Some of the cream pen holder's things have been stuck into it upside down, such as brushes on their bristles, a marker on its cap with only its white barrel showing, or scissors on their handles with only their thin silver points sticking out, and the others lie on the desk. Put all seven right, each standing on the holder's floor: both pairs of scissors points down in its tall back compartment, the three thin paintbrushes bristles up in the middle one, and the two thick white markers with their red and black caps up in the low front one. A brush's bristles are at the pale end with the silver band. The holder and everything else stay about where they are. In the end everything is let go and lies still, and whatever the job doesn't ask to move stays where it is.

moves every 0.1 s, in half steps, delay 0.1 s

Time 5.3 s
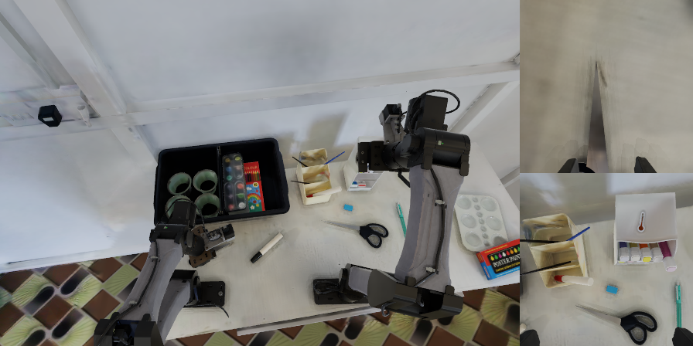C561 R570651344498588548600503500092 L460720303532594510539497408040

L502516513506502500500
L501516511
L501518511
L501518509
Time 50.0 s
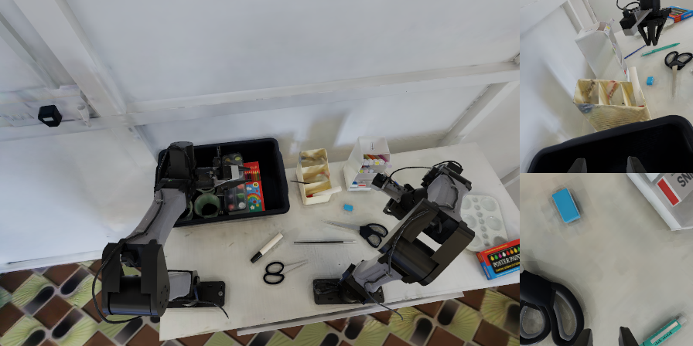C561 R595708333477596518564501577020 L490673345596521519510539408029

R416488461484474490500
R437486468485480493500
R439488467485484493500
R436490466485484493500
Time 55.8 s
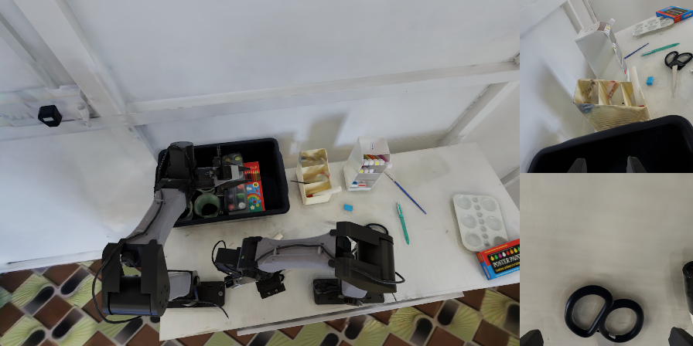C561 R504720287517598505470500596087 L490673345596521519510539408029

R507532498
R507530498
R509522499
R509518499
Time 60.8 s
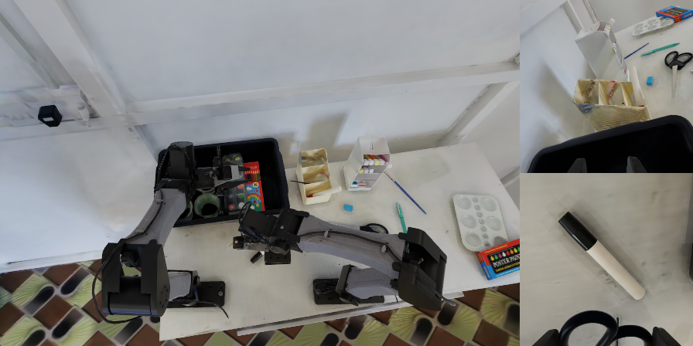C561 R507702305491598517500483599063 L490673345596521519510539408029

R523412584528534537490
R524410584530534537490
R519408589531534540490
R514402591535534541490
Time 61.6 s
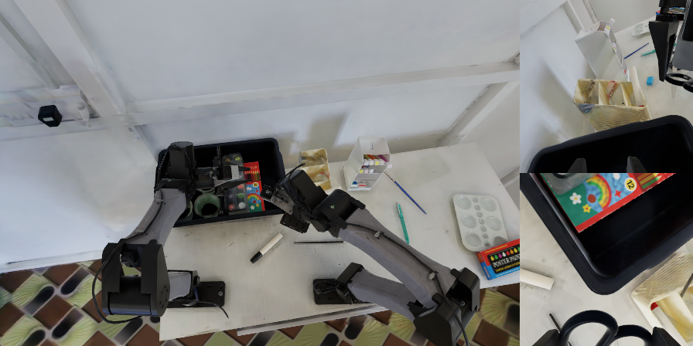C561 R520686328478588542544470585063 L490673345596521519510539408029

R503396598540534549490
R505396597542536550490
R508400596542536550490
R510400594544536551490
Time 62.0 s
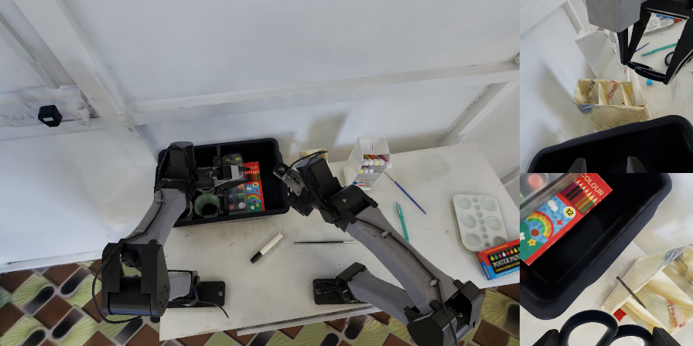C561 R524679341476578557564469570063 L490673345596521519510539408029

R517404592544536551490
R520404591545536549490
R522402592547536549490
R524398592547534548490
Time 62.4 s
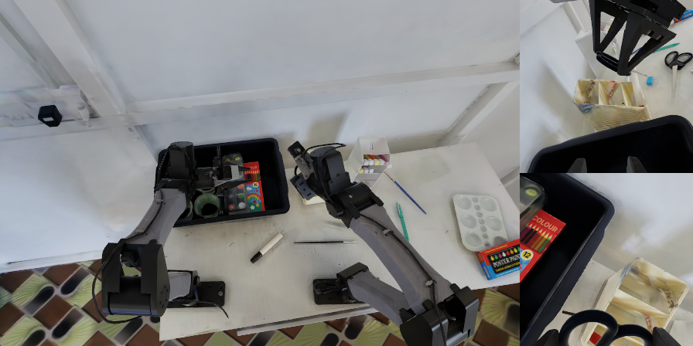C561 R529674352477566571582474551063 L490673345596521519510539408029

R528400592547534548490
R528406587546532545490
R519416570540524537490
R516418560540520532490
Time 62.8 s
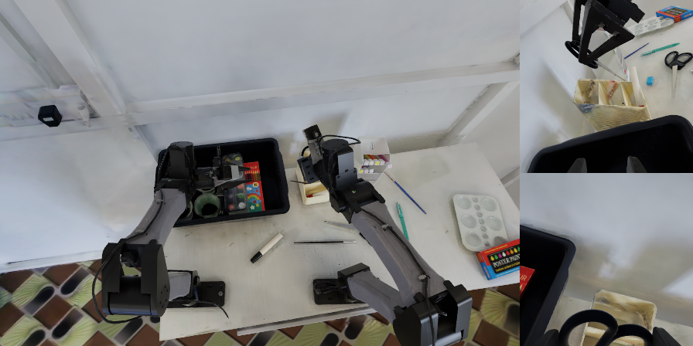C561 R534669363481553583593483532063 L490673345596521519510539408029

R518418554538518530490
R519422551537518527490
R519426544534516524490
R516428539531514521490
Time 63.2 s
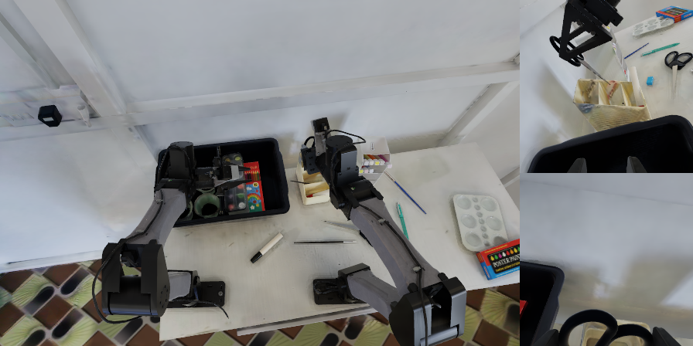C561 R536666369483544588597491523063 L490673345596521519510539408029

R518430535530512518490
R519432532530512517490
R517432531528512516490
R518434529528512516490
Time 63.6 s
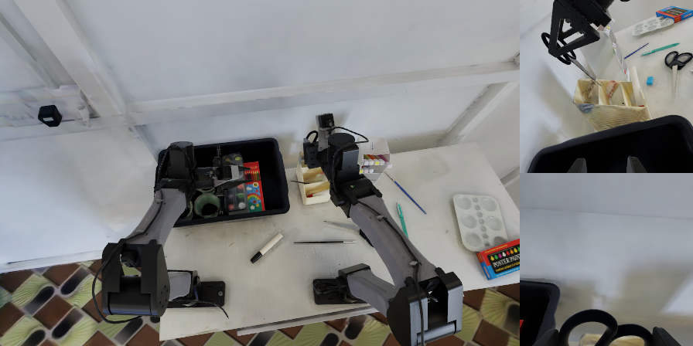C561 R538664372485539591598495519063 L490673345596521519510539408029

R516436527527512513490
R516436522526510511490
R513440517525508508490
R512444515523506508490
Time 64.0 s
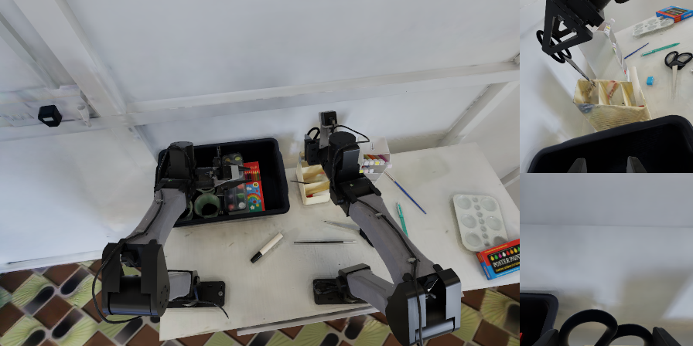C561 R538663374486536592599499516063 L490673345596521519510539408029

R512446515521506507490
R512446515521506505490
R509450511520504504490
R506456508516504503490
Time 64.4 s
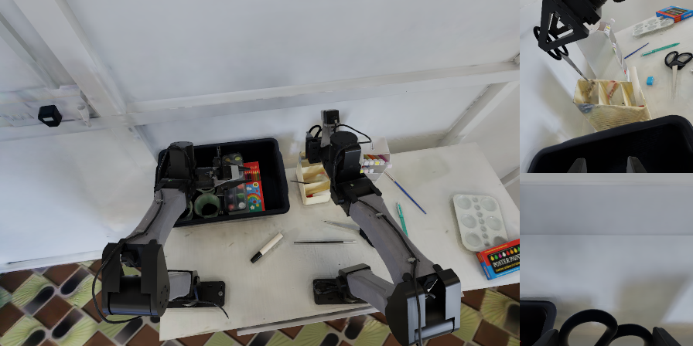C561 R539661375487533594599499514063 L490673345596521519510539408029

R503466505511502504490
R501474503508500503490
R500480500
R500484500
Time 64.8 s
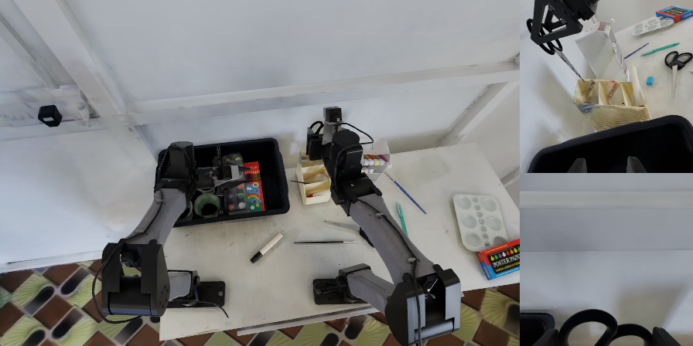C561 R540658376488529595599500513063 L490673345596521519510539408029

R498486499
R498486499
R496488499
R497490497
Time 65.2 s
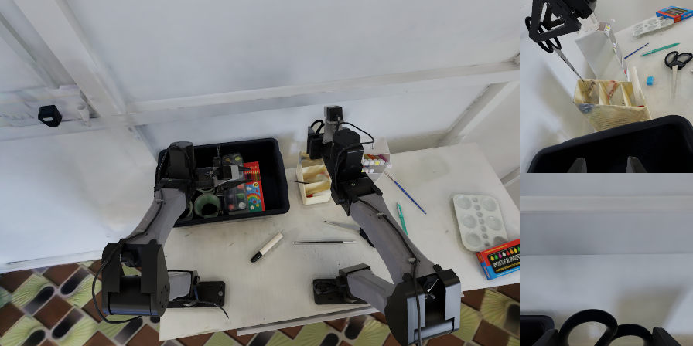C561 R540657376488528595599500513063 L490673345596521519510539408029

R497496497
hold
hold
hold
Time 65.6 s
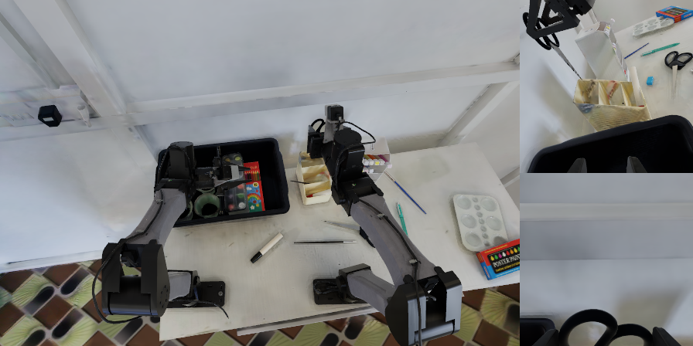C561 R540656376488527596599500513063 L490673345596521519510539408029

hold
R500514500
R500526500500502500490
R500554500504502501490
R500584500506502502490
R498608499
R497606501
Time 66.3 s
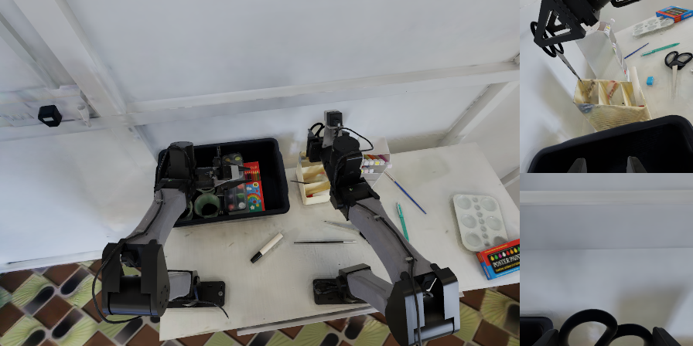C561 R540661376488524596599500513063 L490673345596521519510539408029

R498596506
R499592504
R497572501
R497562501
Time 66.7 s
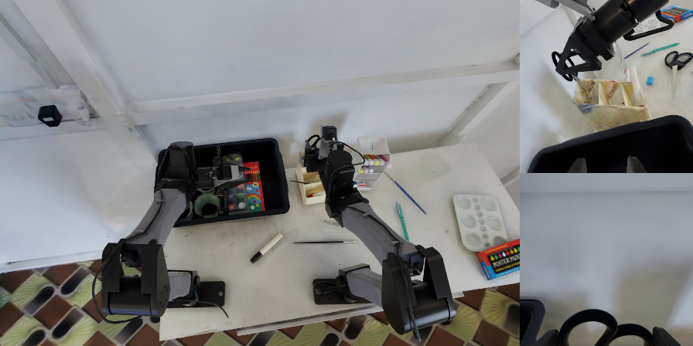C561 R540675376488524596599501512063 L490673345596521519510539408029

R498556499498500499490
R499560497
R499564496492500497490
R500562494491500497490
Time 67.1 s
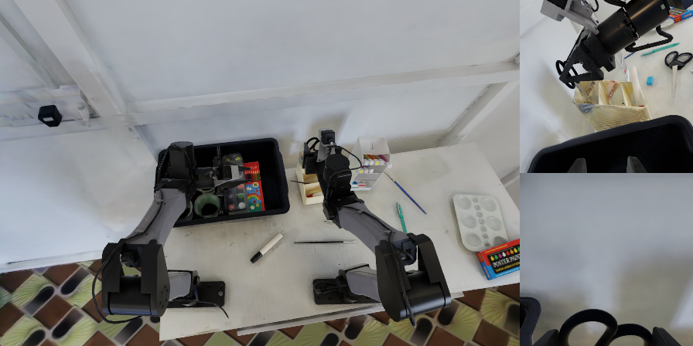C561 R540678377488522597599501512063 L490673345596521519510539408029

R501560492490500499490
R501552490491500497490
R501556490491500497490
R501560490491500497490
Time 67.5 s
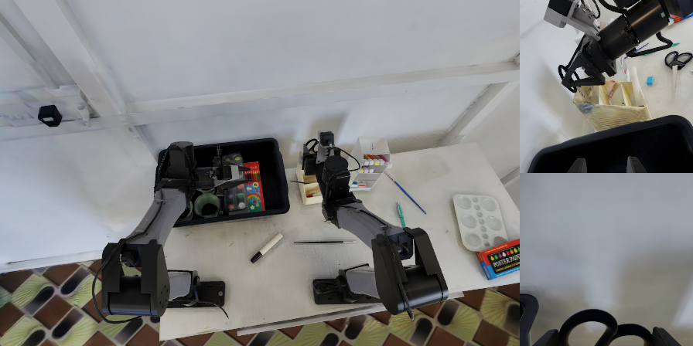C561 R540681378488522597599501512063 L490673345596521519510539408029

R501566492491500497490
R501560490490500499490
R501550490491500497490
R502540488492500497490
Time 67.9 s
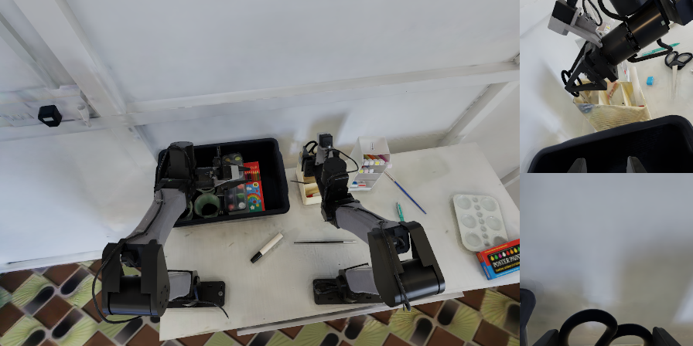C561 R540684378488523597599501512063 L490673345596521519510539408029

R502542488491500497490
R502542488491500497490
R502544488491500497490
R501540490491500497490
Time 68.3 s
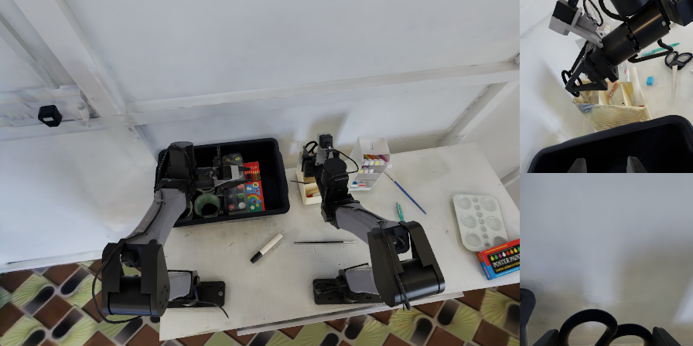C561 R540685378488523597599501512063 L490673345596521519510539408029

R500526494494500498515
R499510497498500499515
R500500500500500500514
hold
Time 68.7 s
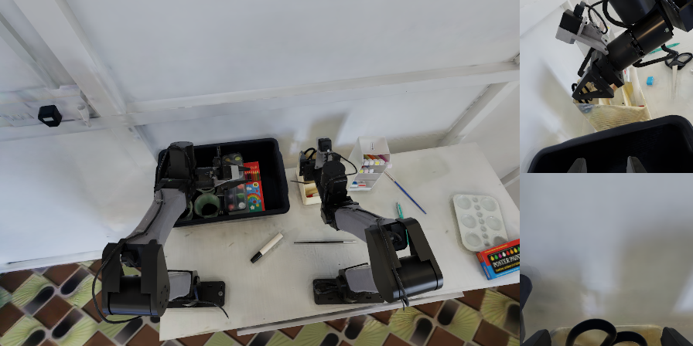C561 R540688377488526596599500512077 L490673345596521519510539408029

hold
R498504499
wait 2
R503504499
hold
R504498482
R506492464499498497500
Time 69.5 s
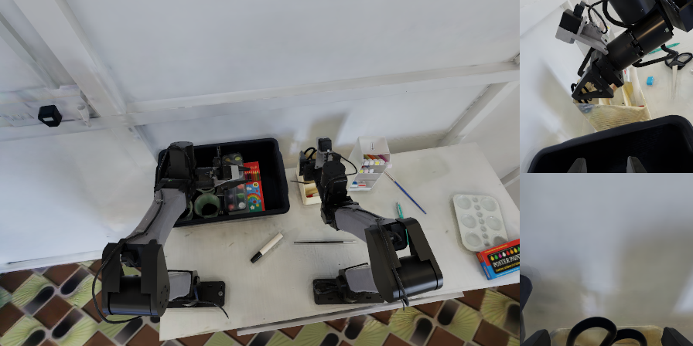C561 R540688377488526596599500512077 L490673345596521519510539408029

R508486446498494489500
R508472437497488478500
R507476441494480466500
R504494444489474458500
